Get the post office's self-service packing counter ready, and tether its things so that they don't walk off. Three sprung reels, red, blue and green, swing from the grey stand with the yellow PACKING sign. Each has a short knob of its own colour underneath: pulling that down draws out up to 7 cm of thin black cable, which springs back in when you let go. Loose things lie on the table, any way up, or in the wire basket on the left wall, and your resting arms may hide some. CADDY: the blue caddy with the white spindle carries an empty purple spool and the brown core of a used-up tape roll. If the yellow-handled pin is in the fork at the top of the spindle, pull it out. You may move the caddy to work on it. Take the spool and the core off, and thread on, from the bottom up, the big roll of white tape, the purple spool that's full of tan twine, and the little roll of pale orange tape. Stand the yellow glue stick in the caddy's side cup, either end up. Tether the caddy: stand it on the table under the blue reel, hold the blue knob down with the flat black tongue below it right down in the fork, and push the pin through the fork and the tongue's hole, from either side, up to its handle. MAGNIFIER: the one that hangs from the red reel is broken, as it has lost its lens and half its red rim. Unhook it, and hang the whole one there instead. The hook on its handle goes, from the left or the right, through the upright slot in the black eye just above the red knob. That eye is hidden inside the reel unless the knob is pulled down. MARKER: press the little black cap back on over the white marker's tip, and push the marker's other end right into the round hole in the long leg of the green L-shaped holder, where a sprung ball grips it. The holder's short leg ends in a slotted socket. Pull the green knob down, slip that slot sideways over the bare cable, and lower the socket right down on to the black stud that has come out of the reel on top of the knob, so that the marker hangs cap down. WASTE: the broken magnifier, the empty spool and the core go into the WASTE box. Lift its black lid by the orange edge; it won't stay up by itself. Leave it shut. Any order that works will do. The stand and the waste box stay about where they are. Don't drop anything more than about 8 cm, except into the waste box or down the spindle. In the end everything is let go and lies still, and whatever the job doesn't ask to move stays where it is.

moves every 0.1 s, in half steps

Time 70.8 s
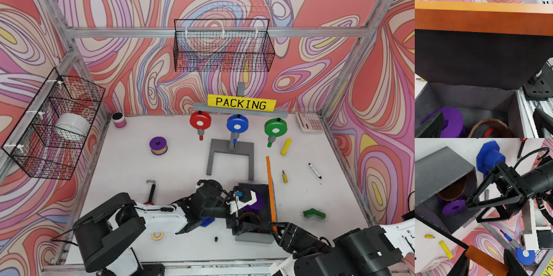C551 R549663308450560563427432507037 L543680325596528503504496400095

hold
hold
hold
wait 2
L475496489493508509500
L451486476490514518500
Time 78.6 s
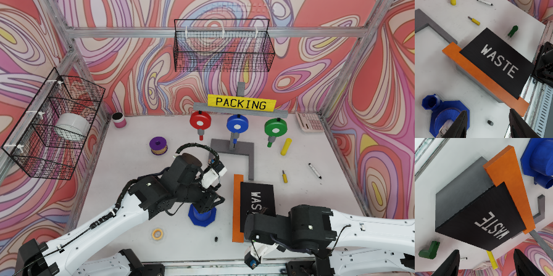C551 R546676313490589544424464555057 L512664332569569524553475419045

R525480534479546554500 L438538497456450556500
R519478535478544557500 L435536496458450555500
R516478535480540556500 L435536492456452556500
R512476537481536558500 L433534489456452556500
R509472539482536557500 L429532491456450556500
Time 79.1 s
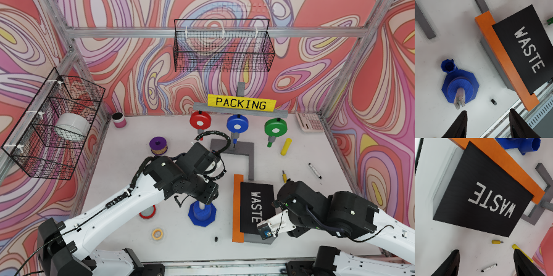C551 R558671321474588539464454581057 L505666335538590521582479446045

R507468543483536559500 L426528493456448556500
R503466545486536559500 L430526492454450553500
R505466548487538561500 L438522490455454550500
R505452553491540563500 L454522497462462541500
R508440560493544567500 L470520501469468534500
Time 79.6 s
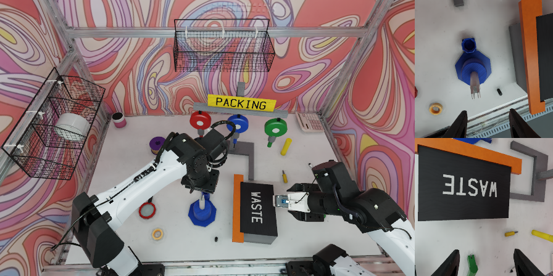C551 R567667329463583540509460591057 L502668339514599509595489472045

R512440563493544567500 L470542492473478530500
R514440566495544566500 L465562484475486529500
R518442566495544563500 L459552473479492524500
R520446565496544560500 L462534471483494519500
R525446562499544557500 L469518474489496516500
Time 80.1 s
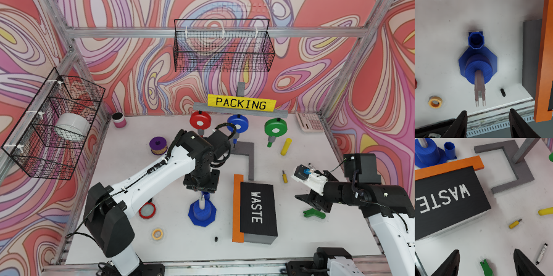C551 R576663337454575547552480583057 L501673340507600503598494479045

R528446560500542551500 L471514478489496513500
R528450555501536546500 L471514478489498513500
R526454552503532540500 L471514478489498513500
R518460543505522532500 L471514478489498513500
R513462539508518525500 L471514478489498513500
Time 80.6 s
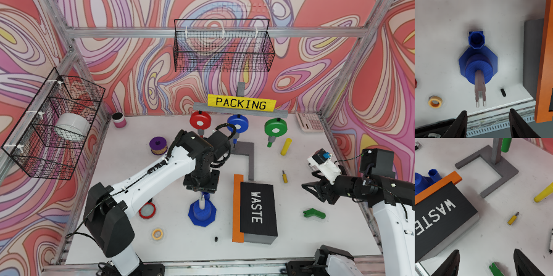C551 R582660343452569553573499568057 L500674339506600502598494480045

R506464534511510519500 L473510479489498513500
R501466530514506515500 L479504484493498511500
R500468528513502511500 L488502491495498508500
R500468528514502508500 L492502495
R502470527516502507500
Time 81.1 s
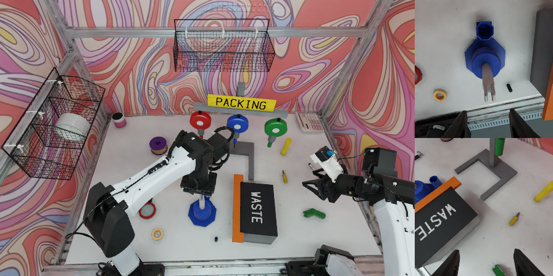C551 R582659343450567554575503566057 L497675337501600499598498481045

R502472527516500507500
R503476524513500506500
R501482518511500503500
R499488510507500500500
R500494504
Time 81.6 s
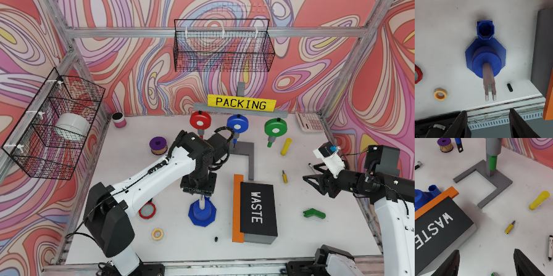C551 R583656347449563559576501565057 L497675337501600499598499481045

hold
hold
hold
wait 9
L515528505502502499500
L528554512504502500500
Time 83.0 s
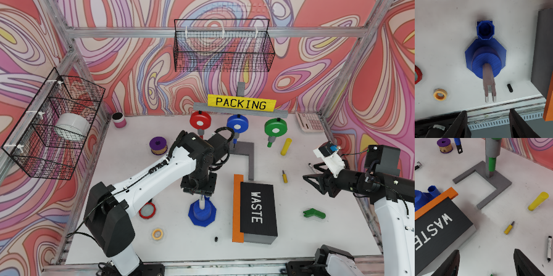C551 R583656347449562559576501565057 L497675337501600498598499481045

L520570507501500502500
L510570501499500503500
L503546498
L501530497503500501500
L502514499
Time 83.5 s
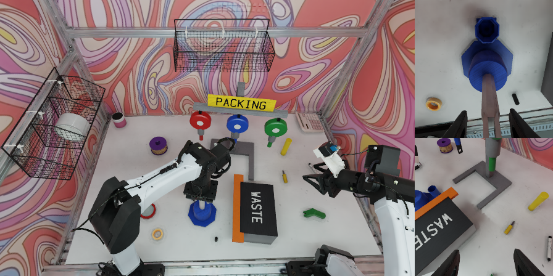C551 R583656347449562559576501565057 L498688337498600496598502481045

L504506500
L503500498
hold
hold
hold
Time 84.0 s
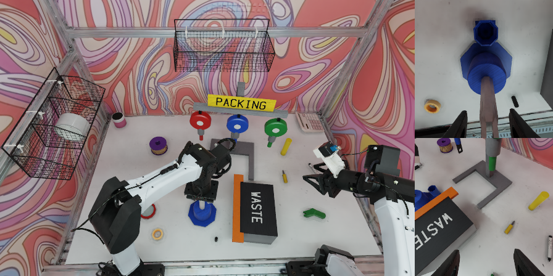C551 R583656347449563559576501565057 L498688338498600497598501482045

hold
hold
L500498500502500499460
L500496500501500497460
L500496500499500498477
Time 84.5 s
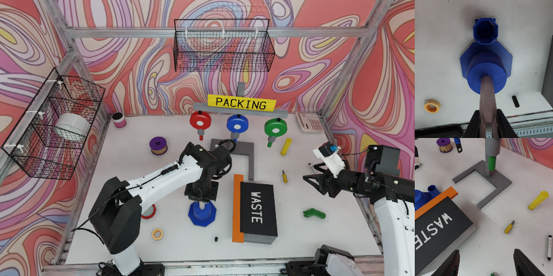C551 R583656347449563559576501565057 L498689337498600497598502481018

L500496500500500500483
L500496500500500500482
L501496502501500497482
L495466496500500500490
L490438492498500501490
L495432496500502500490
L506432506504500495490
L510454508506500494490
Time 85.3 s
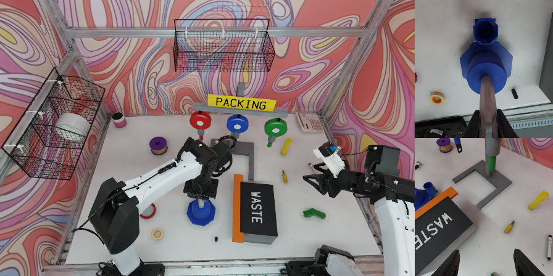C551 R583656347449563559576501565057 L498683337497600496598503481018

L507470508
L503478505
L503478505
L505478504
L506478506
L506478506
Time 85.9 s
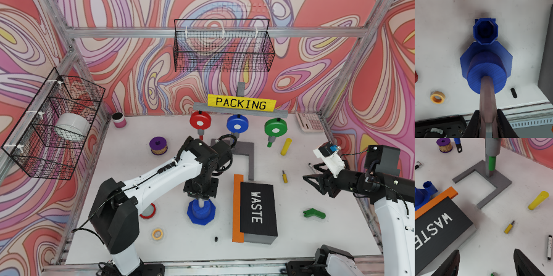C551 R583656347449563559576501565057 L498682337497600496598503481018

L506480506
L505484504
L502490503
L500494500
L500494500
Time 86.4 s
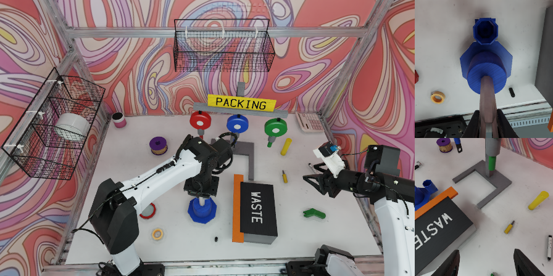C551 R583656347449563559576501565057 L498680337498600497598502481018

L501496502
hold
hold
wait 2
L492506502499524498490
L482512506500546496490
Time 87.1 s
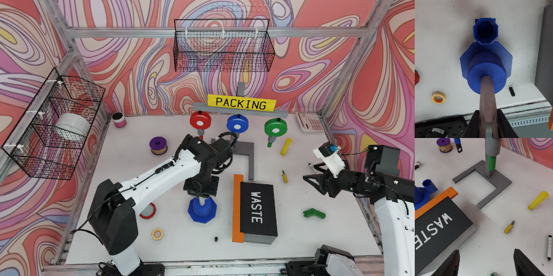C551 R583656347449563559576501565057 L498680337498600498597501477018

L471508498497560499490
L457508490493562504490
L467498496496562505490
L478490502499562503490
L481492504498560501490
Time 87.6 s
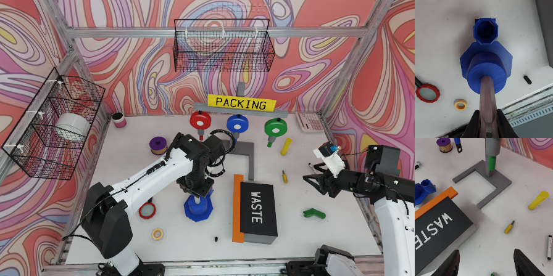C551 R583656347449563559576501565057 L494678338499600499584501446018

L483490507500560500490
L486490511500560500490
L486490511500560500490
L487494513500560500490
L487498513498560501490
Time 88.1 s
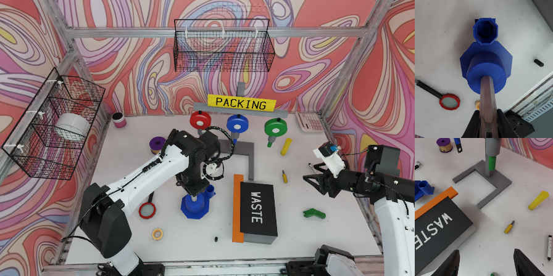C551 R583656347449563559576501565057 L491676340498600499562501422018

L488504514498560501490
L490506515497560502490
L491508517497560502490
L492508518497560502490
L496512521498560501490
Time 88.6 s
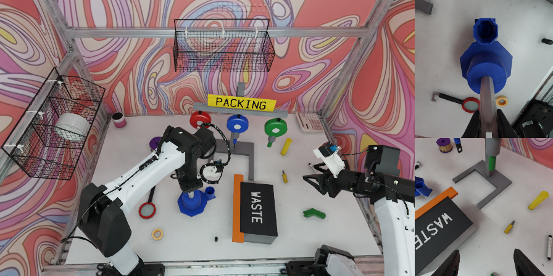C551 R583656347449563559576501565057 L488674342498600501533502406018

L498516524498560501490
L500520528500560500490
L503520533502560499490
L503528528500560500490
L499536522497562502490
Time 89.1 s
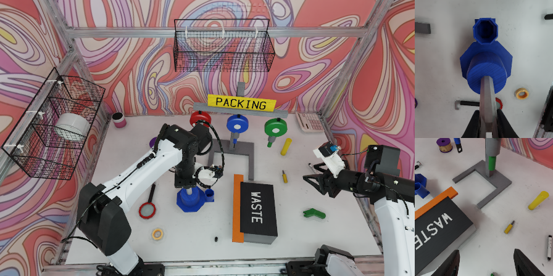C551 R583656347449563559576501565057 L487674346499600503500503400018

L497540518495562503490
L492544514491560505490
L491548512492560507490
L492550510492560507490
L492548510493558504490
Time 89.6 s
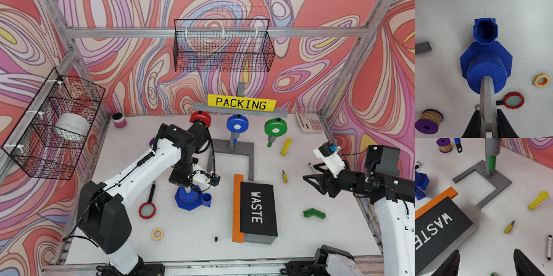C551 R583656347449563559576501565057 L485677348499600504467504406018

L493546509493558504490
L492540507495552503490
L493538504495548503490
L493536500494538501490
L492534498494532501490
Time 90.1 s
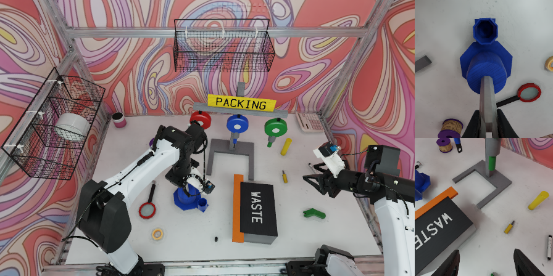C551 R583656347449563559576501565057 L484679349499600505444503417018

L494530497494522501490
L495526496494516501490
L497522495494510501490
L497522495494506501490
L502532499497504499490
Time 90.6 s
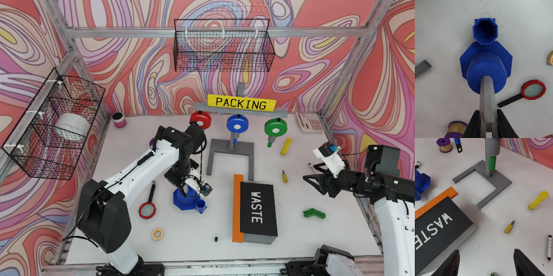C551 R583656347449563559576501565057 L483681350499600505437503422018

L504542502499502498490
L502546499497500499490
L499542494496498500490
L503536494494500501490
L507534491492500502490
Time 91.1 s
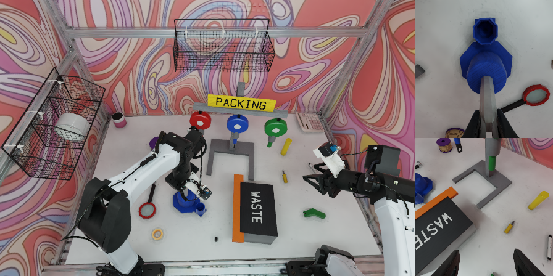C551 R583656347449563559576501565057 L483686349498600504437502422018

L508526493494500501490
L505526492494500501490
L502526492492498502490
L502526492492498502490
L502524492492498502490
L502524492492498502490
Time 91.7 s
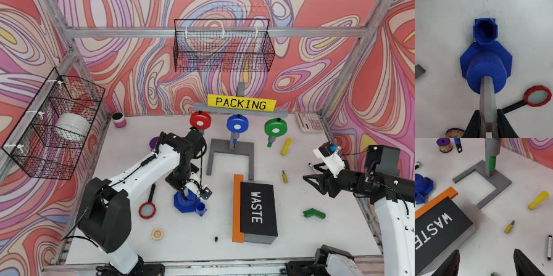C551 R583656347449563559576501565057 L483687349498600504437502422018

L502522492492500502490
L502516492494500501490
L504506495
L502504496
L502504496
L502504496
L501504497
L501504497
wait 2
L499502498497500499523
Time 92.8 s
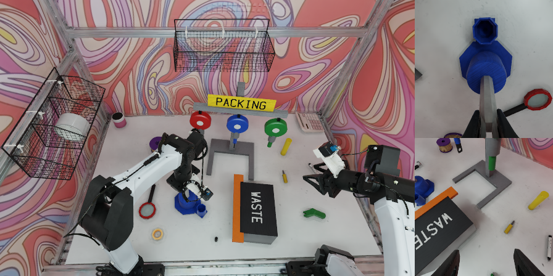C551 R583656347449563559576501565057 L484689349498600503437501422019

L499502498497500499523
L499502498498500501519
hold
hold
hold
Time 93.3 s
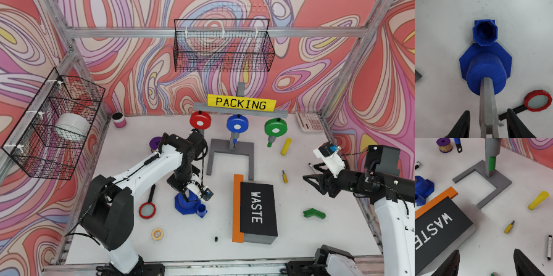C551 R583656347449563559576501565057 L484689349499600502437501422039

L495470487495502503500
L494438474491504505500
L501422483495500503500
L507424496500496500500
L483432503507480496500
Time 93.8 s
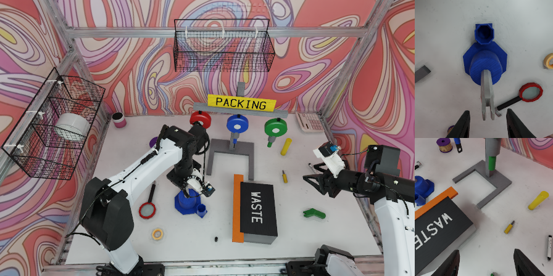C551 R583656347449563559576501565057 L485679348498600502437500422039

L464436510512466493500
L441444510517452490500
L425440514524442486500
L416436510528438484500
L415438509528436484500
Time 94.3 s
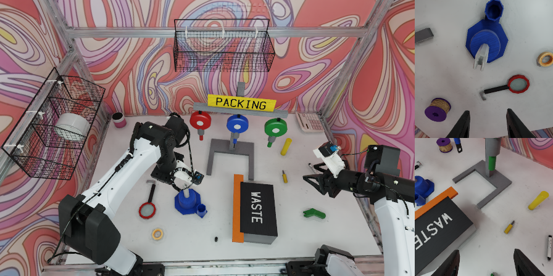C551 R583656347449563559576501565058 L472670350502599511465511407039

L418434511527436482500
L423430515530436480500
L424424517531436477500
L424414521534436475500
L421412523535436477500
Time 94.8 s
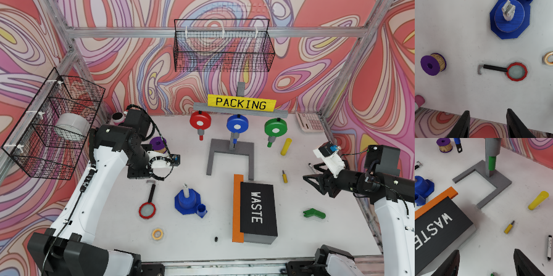C551 R583656347449563559576501565058 L457660351504597526503526403039

L419410524538434478500
L417412521537434480500
L414414520537434480500
L411416527536434483500
L409420531535434484500
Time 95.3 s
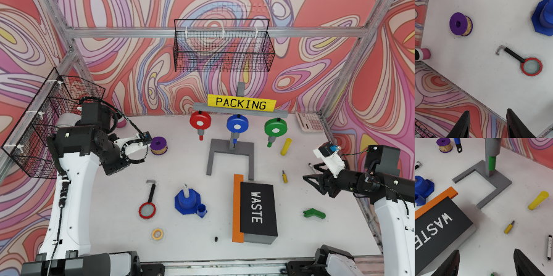C551 R583656347449563559576501565058 L437647354498590543550538422039

L409418531535434484500
L409418531536432483500
L402420527536430486500
L399420522536430490500
L399418522537432492500
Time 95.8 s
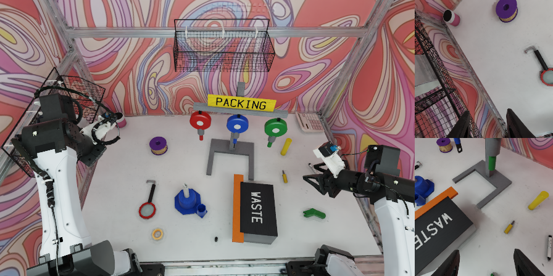C551 R583656347449563559576501565058 L420637356487585550579540453039

L401418521536434495500
L412422520534440499500
L421428516531448501500
L435440513527458503500
L445448509523464503500
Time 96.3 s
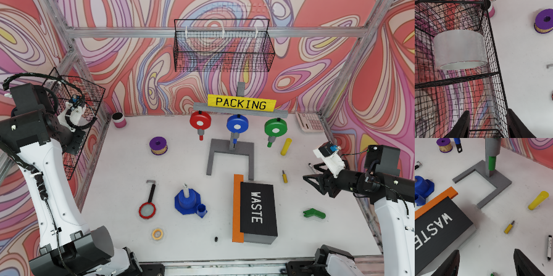C551 R583656347449563559576501565058 L406628358473580553591538487039

L460458507519474505500
L467462508517482506500
L474466504514488508500
L477466504515490510500
L481466507513492511500
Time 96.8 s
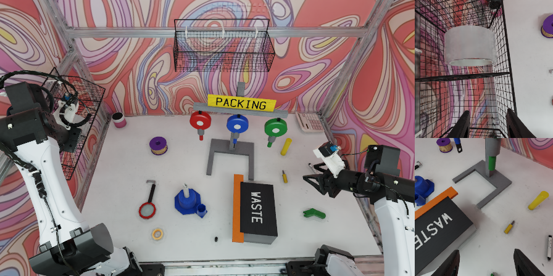C551 R583656347449563559576501565058 L403627358471580552593537496039

L481466507513494511500
L481466507513494511500
L482466506513494511500
L483466507513494511500
L487472505511496507500
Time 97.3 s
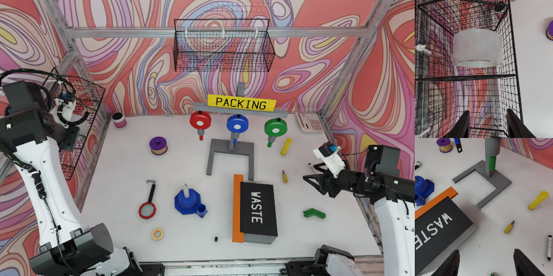C551 R583656347449563559576501565058 L401626358468578554592539499039

L492480502508498505500
L497488499
L502496499
hold
L503500498
L503500498
L503500498
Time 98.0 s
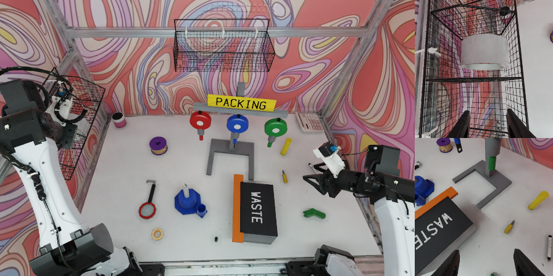C551 R583656347449563559576501565058 L400623359465575556591541502039

hold
hold
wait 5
L488486512519478505524
L478470525538456510524
L477470528547442509513
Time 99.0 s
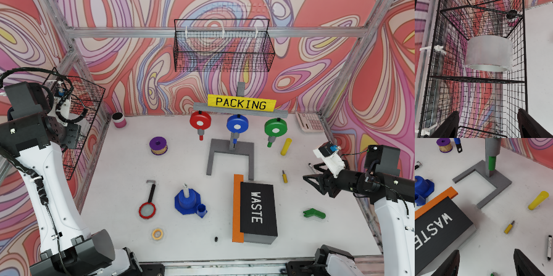C551 R583656347449563559576501565058 L400623359459570558590542513062

L478468529552436509500
L477474528552432506500
L478482525552430506500
L479492527550428505500
L477498528548428507500
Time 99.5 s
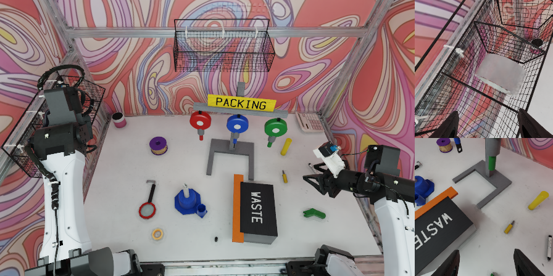C551 R583656347449563559576501565058 L401622365437554556577536553063

L479498524548428507500
L480502521548428507500
L483498519548428507500
L485488514550428505500
L488494507542430508500
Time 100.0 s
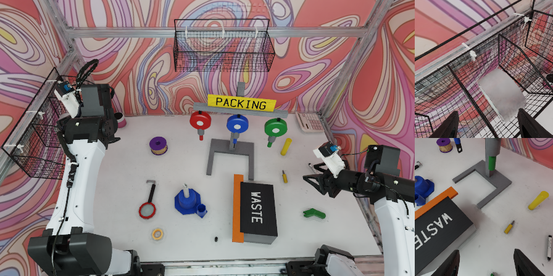C551 R583656347449563559576501565058 L402622371418539541551517585063

L493498500534432510500
L494502497528440512500
L493504500522446513500
L491504508516456511500
L489500516514462512500
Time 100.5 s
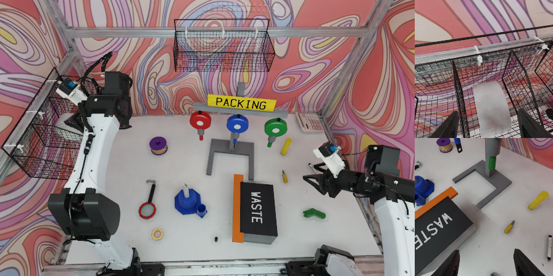C551 R583656347449563559576501565058 L402622377408531522522497598063

L491512512503474512500
L493522511493480511500
L495524503486488511500
L498518504486490511500
L497512495486494511500
